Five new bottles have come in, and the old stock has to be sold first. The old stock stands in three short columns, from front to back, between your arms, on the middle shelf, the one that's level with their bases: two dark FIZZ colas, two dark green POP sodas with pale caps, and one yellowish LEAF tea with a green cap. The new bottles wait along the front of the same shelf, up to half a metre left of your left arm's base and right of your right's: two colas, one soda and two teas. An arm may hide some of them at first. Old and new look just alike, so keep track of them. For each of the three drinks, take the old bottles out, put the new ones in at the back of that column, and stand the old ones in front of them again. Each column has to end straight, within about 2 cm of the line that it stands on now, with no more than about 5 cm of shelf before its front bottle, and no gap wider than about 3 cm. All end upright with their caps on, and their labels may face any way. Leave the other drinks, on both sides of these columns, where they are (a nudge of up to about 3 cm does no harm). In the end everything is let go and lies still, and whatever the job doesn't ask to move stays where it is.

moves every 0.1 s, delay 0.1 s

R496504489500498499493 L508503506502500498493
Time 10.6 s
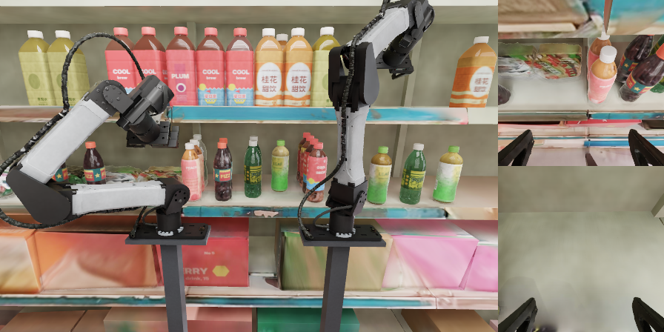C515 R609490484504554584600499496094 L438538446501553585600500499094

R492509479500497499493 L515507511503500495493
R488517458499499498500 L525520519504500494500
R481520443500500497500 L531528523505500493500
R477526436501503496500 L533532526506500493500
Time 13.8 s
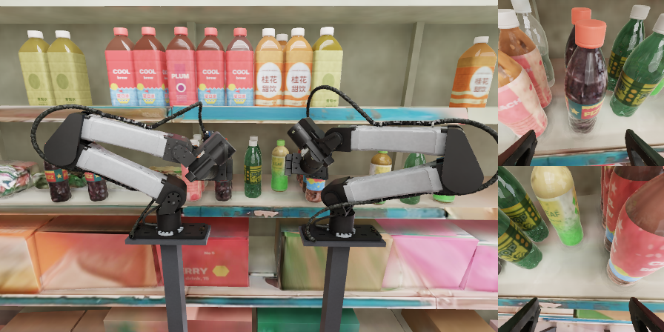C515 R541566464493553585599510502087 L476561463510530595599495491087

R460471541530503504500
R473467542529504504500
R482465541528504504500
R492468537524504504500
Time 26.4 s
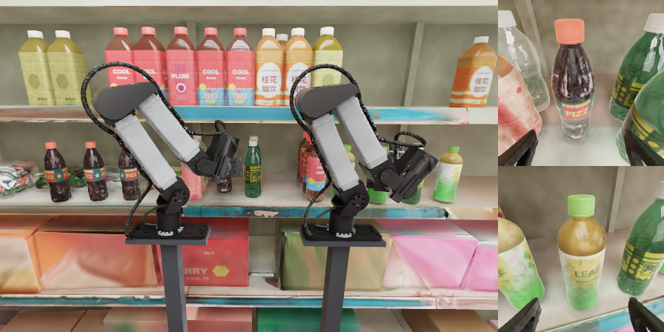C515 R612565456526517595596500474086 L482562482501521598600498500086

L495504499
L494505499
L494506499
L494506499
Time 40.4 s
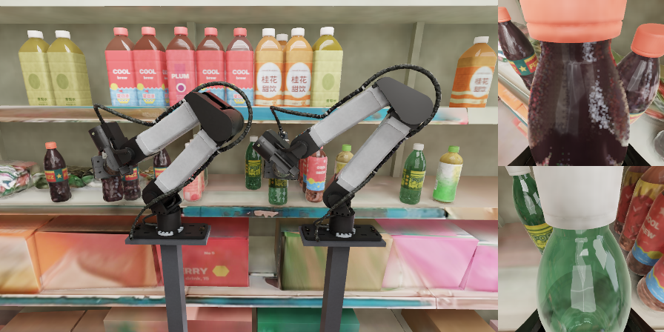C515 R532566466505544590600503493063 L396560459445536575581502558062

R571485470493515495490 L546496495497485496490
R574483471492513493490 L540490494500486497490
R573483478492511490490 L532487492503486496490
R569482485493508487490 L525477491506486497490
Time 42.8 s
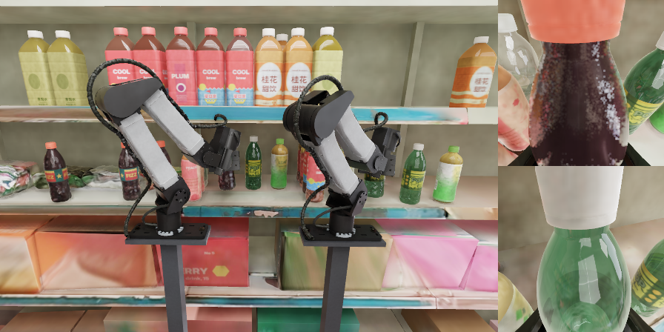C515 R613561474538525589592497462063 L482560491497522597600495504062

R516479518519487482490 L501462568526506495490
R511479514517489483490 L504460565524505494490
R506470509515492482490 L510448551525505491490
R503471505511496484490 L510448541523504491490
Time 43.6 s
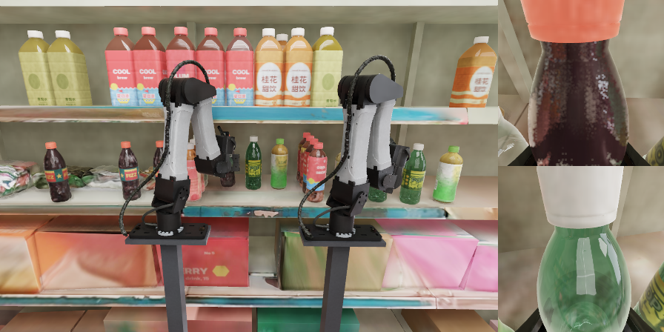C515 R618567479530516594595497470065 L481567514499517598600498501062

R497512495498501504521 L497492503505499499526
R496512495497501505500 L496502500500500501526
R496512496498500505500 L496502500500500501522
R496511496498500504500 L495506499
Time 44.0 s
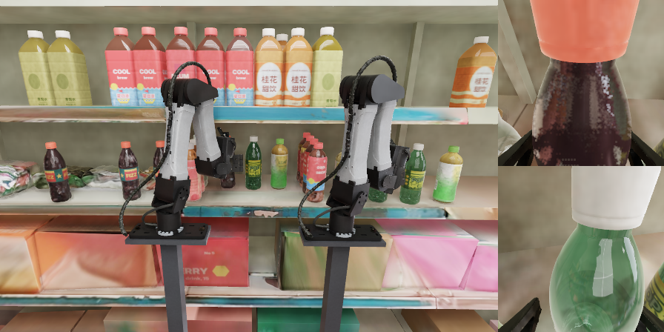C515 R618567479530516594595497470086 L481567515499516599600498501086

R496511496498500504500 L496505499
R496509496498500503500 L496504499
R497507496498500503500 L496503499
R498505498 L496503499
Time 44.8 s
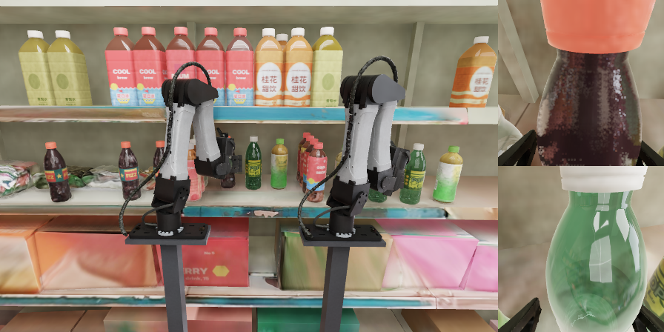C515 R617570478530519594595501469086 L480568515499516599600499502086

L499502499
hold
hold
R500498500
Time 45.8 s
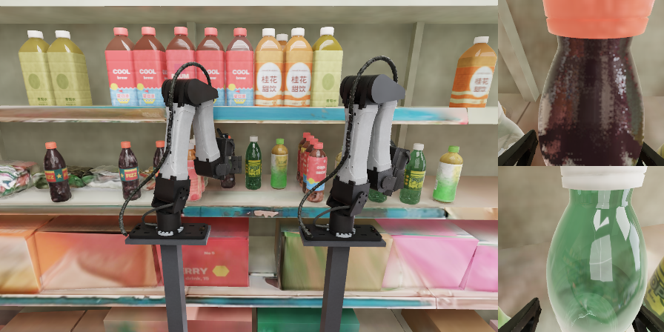C515 R617570477529519594596500470086 L480569514499517598600499502086

R492501470501491501500 L502497461501495499500
R499498462502493501500 L508492451502497499500
R517495461502501501500 L520488455503501498500
R527495466502505502500 L528487463503503498500
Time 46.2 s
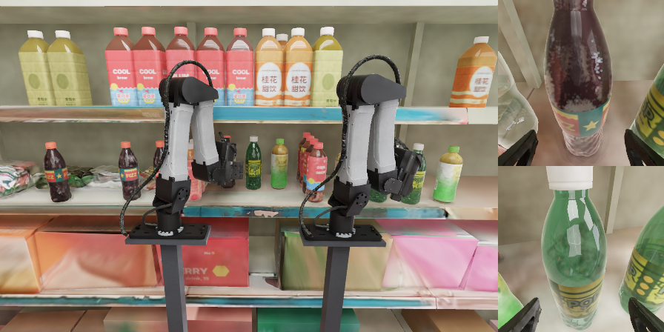C515 R620569464531517593595500468086 L484570500501519598600502499086

R539493477501509501500 L539487476502505498500
R547490485501511500500 L545489483501506499500
R539493493500508501500 L542487492502506498500
R531497497500506501500 L539485497503505497500
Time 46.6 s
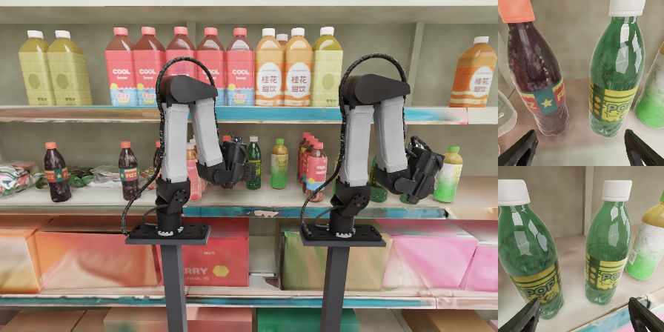C515 R632565458540515590592498460086 L499566492513516598599501487086

R519500498500504502500 L522491499501502498500
R513503498500504503500 L511497500
R509502498500503503500 L503498500
R508501499501503502500 L502498501
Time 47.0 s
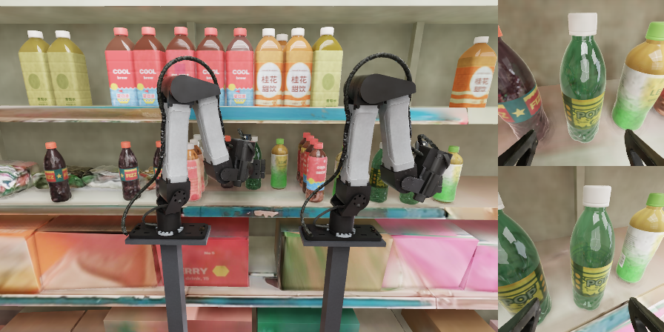C515 R635565458542515590591497458086 L504565491516515598599500484086

R507501499501502502500 L502497501
R507501499500502502500 L503496501
R506500499 L502497501
R505500499 L501497500
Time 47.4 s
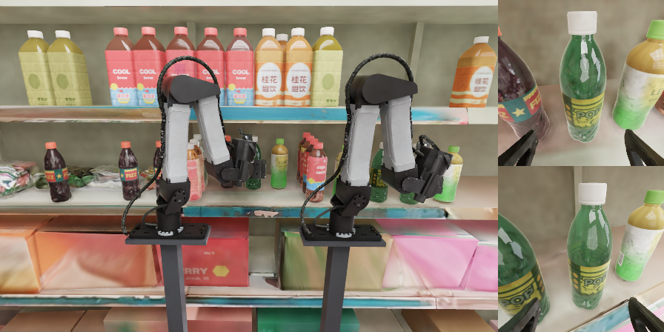C515 R637565457543515589590498457086 L505565492515515598599500484086

R502501499 L500498500
R500502500 L500498500
L500497500
L501497500
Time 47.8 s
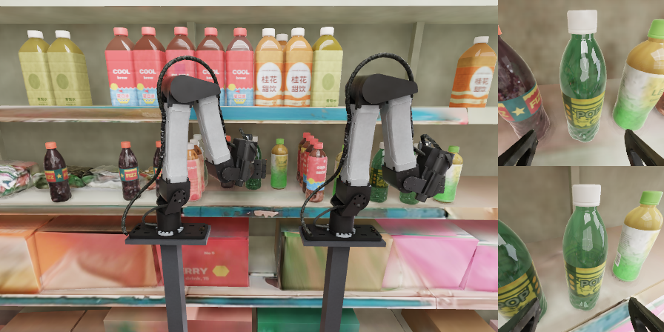C515 R637565457543515589590499456086 L504565492515515598599500485086

L500497500
hold
hold
hold
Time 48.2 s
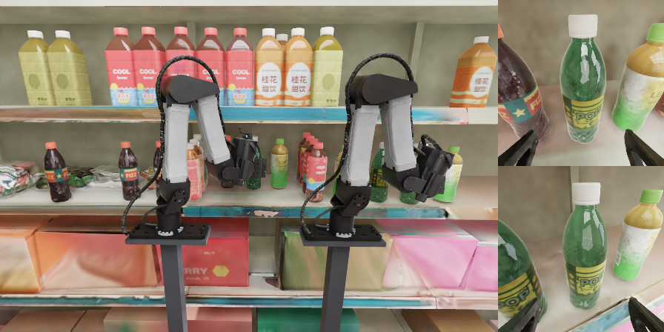C515 R637565457543516589590499456086 L504564492515515598599499485086

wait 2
R509503506500501500500 L502506509499496501500
R519506513500502500500 L504511518498492501500
R523507524499502501500 L508515530497492502500
R522504534 L508519536496494503500
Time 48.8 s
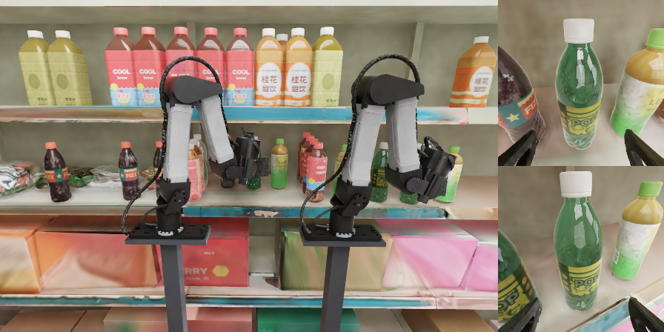C515 R642569460543518588590502456086 L508564496511514598599498489086

R517500536500500499500 L502516538496495503500
R515501535500500499500 L502513536497496503500
R509499527500499499500 L501511527498497502500
R504498523500497498500 L499510521498498502500
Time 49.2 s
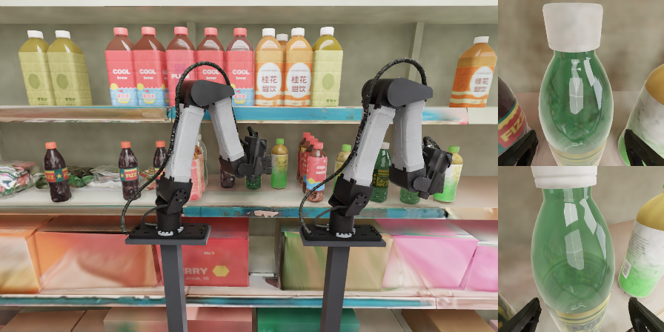C515 R647570472541519589591502458086 L509565508504515599600498497086

R501497513501498498460 L498511511497499502460
R499499508501499499460 L498510506497500503460
R498500504500500499460 L501511503497501503460
R499500502500500499460 L501511502498502503460
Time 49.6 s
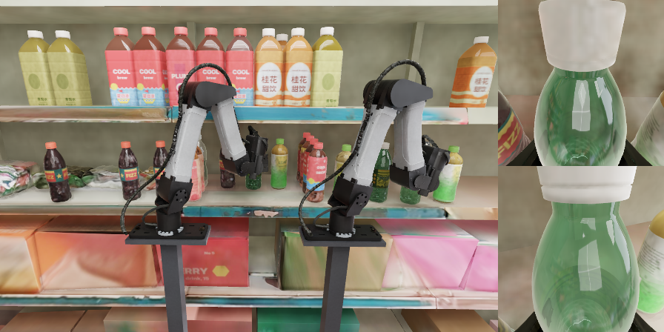C515 R647569474539518590592501460064 L508565510501515599600498499063

R500497503500500499460 L501507503499501502460
R500494503501500497460 L501504504500501501460
R501479504502499493490 L499486505503498496490
R502464505503498488490 L497469506507496491490
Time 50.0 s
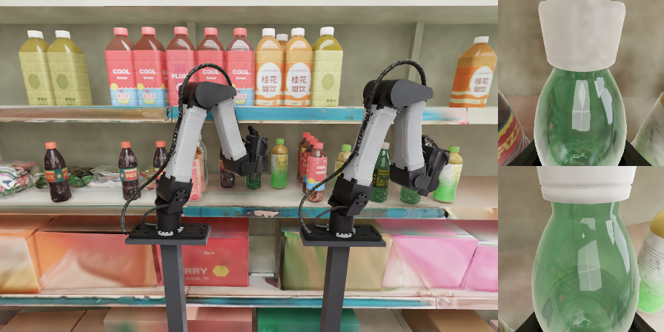C515 R647569474539518590592501460064 L508565510501515599600497499063

R494465492500501491490 L488470491505493491490
R486467478497504493490 L479471474503490491490
R472468463494507495490 L467477454500487492490
R464472453492510496490 L460482442498485493490
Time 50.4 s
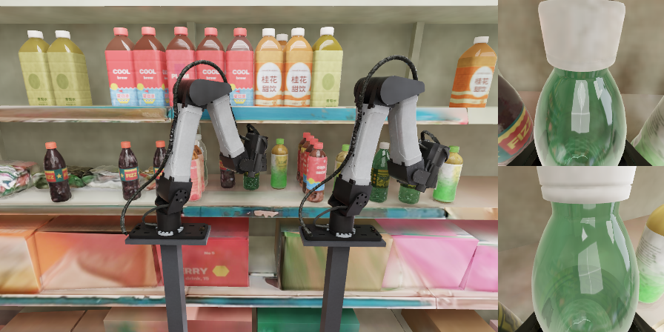C515 R642567469542525587589503455064 L504564504497520598600499503063

R458478457491512497490 L451486438497485494490
R453486464491512499490 L442491437495484496490
R453494474492513502490 L436493442495484498490
R455500480492515504490 L434495446495485500490
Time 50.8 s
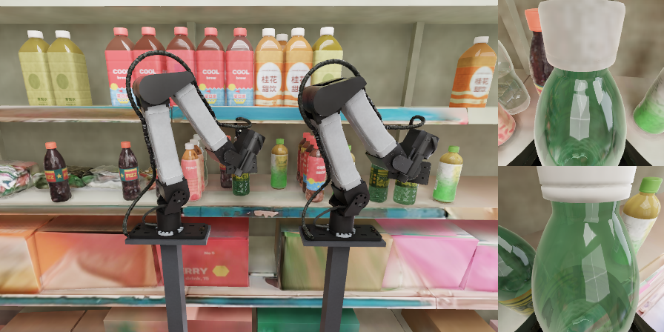C515 R627562456555534576581500442063 L492562484493529595600495509063

R456498487493516503490 L432498452494487502490
R456495492494517502490 L430500454494488504490
R458489494498516501490 L427499458493489506490
R463485493501516501490 L426498460493491508490
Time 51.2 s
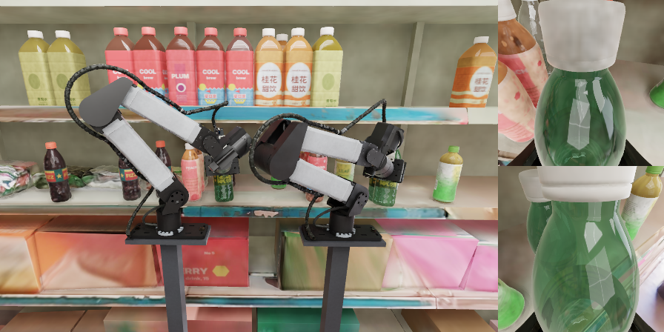C515 R609563456559542569577496436063 L476562469490541591599493514063

R471481490504515502490 L428495468493492509490
R476473488507515502490 L433493474492494511490
R482465488511515501490 L443489488495493509490
R484462491515514502490 L452485499497491506490
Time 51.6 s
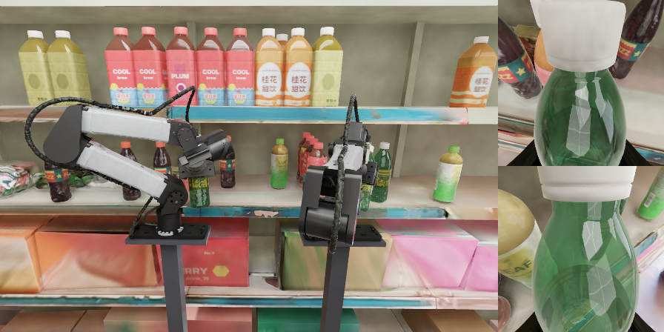C515 R592568457553554566580496440063 L457563460485550585598495520063

R485466491516512503490 L461479510502491505490
R485472491515511505490 L471475518506495505490
R484474491514507505490 L476470524511499506490
R483473492514504506490 L476468528515502507490
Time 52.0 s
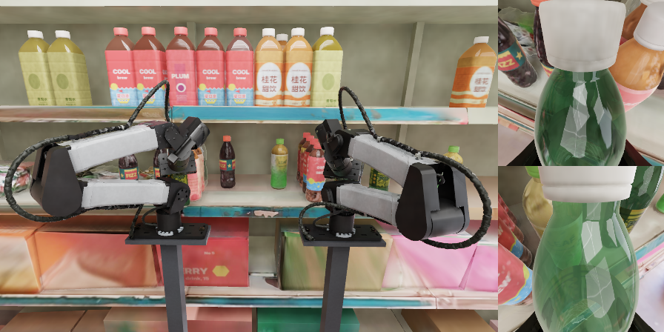C515 R578567455544558569585498448063 L441561461469552579592497538063

R479471495516499506490 L475464527517505510490
R475469499517496507490 L475458528520507513490
R460469507519492507490 L475450528523511517490
R446469513521490508490 L472443529525513521490
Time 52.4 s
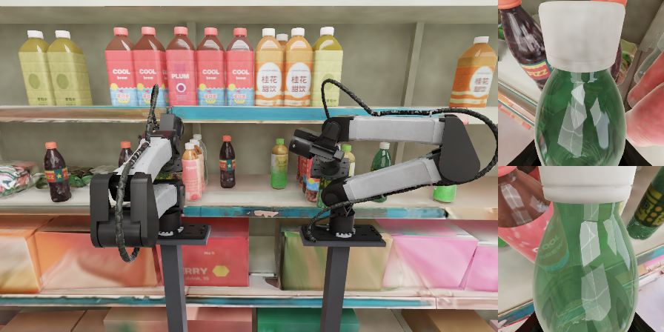C515 R564565453529560575593501463063 L428561463458549576588501548063

R435470523524489505490 L465438525525514526490
R428470530527488503490 L460433523525516532490
R430465541530492503490 L450435515521516535490
R432459549532494502490 L442437509518515537490
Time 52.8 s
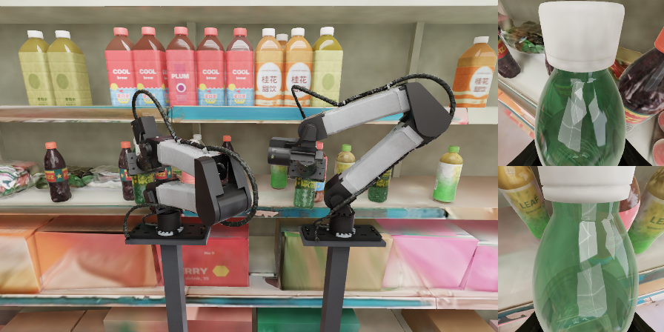C515 R544566458518553583597503477063 L410560463450540577585502553063

R440455554531498503490 L440439508516515535490
R447452556531501504490 L439440509515514535490
R452452555529501505490 L441440518516515534490
R455453554528500507490 L437438524517514533490
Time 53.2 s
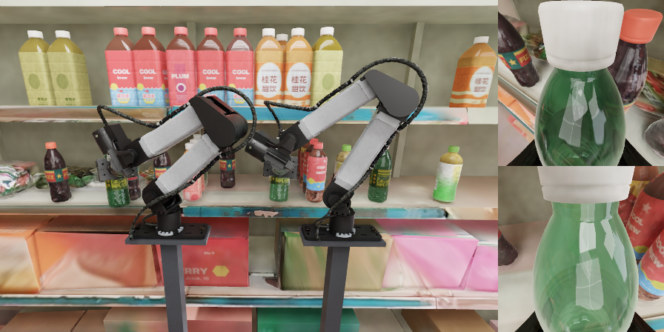C515 R526564473512540591599503485063 L391565461451537579585497553063

R458452556527499508490 L436434536518514535490
R459452557527498509490 L434432545520514536490
R461456561525496509490 L443443549519513533490
R460456564524494511490 L459457551517513528490
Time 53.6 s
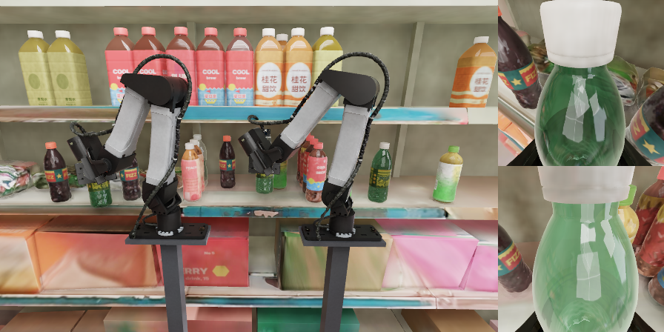C515 R516565490510528596599498490063 L371565471454526585588498548063

R464456561523494513490 L476461542514512524490
R469457556522494514490 L484464533511510521490
R478458543520496514490 L491468521509507518490
R484459535517497514490 L495471513507506517490
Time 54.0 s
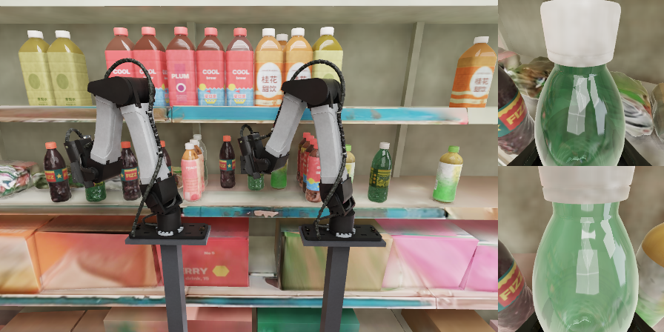C515 R509569507506521598600498495063 L365565481460517590591501541063

R491460522516500514490 L499481507505504512490
R495461514515502515490 L500490505503503508490
R496470508511502511490 L502502503501502502524
R497479506508501508490 L504514502499502497524
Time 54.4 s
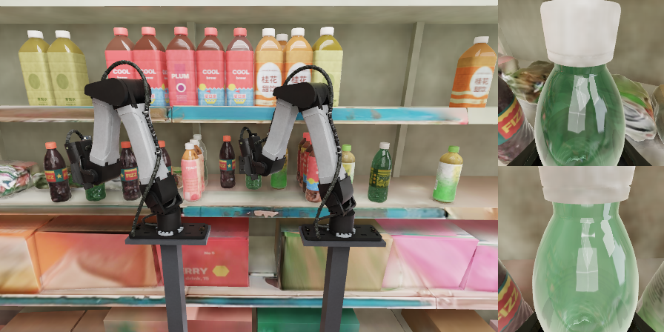C515 R508569511505519598600499495063 L365565482460515591592502540064

R499490504504500504525 L504513502499502497522
R500502502501500500525 L504511502499502498500
R499502502501500500521 L504506502
R500503501 L504504502
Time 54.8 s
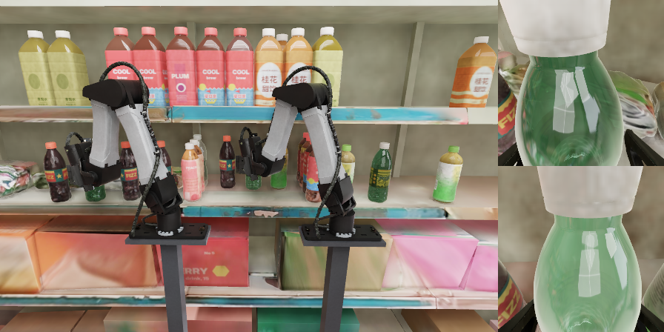C515 R508570511505519598600500495086 L365567482461517590592500540086

L504504502
R500496502 L504504502
R501496502 L504504502
R501496502 L503503501
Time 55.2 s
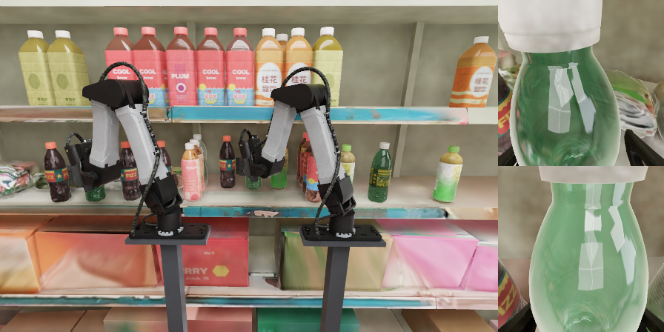C515 R508571511505519598600499495086 L366568482461517591592500539086

R500496501 L502501501
R500497501
R500498501
hold
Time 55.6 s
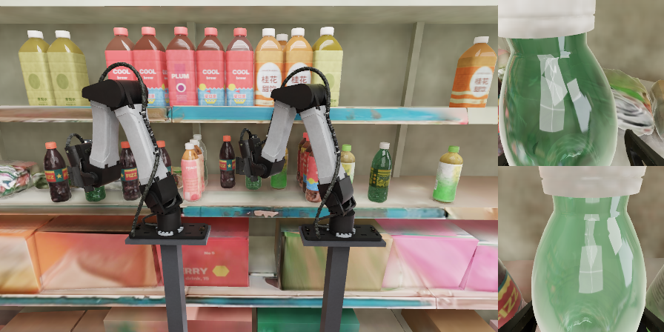C515 R508570511505518598600500495086 L366569482462517591592499538086

hold
hold
hold
hold
